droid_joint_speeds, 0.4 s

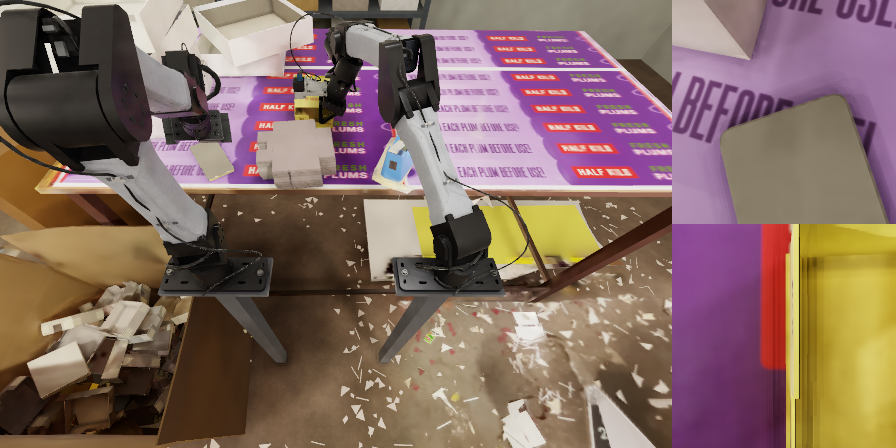R joints 22 153 140 -67 -22 -67, 485 31 31, 1 41 -91, 100 1 2, 2. L joints 10 84 40 -8 -14 0, 345 329 86, 55 34 -76, 30 -93 -20, 91. Camera -244 -1 557, 57 -1 -82, 0 -100 1

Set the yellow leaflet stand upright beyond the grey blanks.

[0.00, 0.00, 0.00, 0.00, 0.00, 0.00, 1.00, 0.00, 0.12, 0.15, -0.33, 0.05, -0.39, 0.00]
